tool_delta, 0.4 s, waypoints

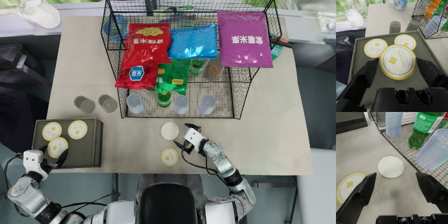R 51 799 121, -70 54 47, 55 -2 84, 82. L -424 709 51, 15 57 81, 99 -3 -16, 78. Camera 843, -1 96 26, 100 1 0

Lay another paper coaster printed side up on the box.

R501492520503496498501 L480469489511498495488
